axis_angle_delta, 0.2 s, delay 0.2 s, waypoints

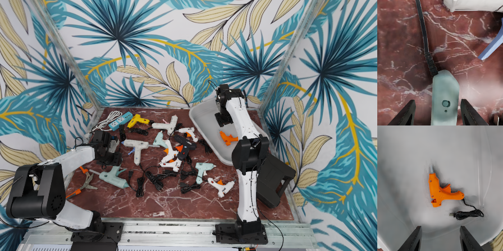R 478 -273 167, 20 -21 -96, 26 -93 26, 47. L 314 317 36, 28 0 -96, -4 -100 -1, 53. Camera -65 -66 832, 62 -1 -78, 1 -100 1

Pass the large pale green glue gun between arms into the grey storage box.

right position: -1.2 0.1 0.9; rotation: -0.38 0.90 0.23 1.5; gripper: 4.7
left position: -0.7 -0.2 -1.3; rotation: -0.15 0.96 -0.23 2.1; gripper: 5.4
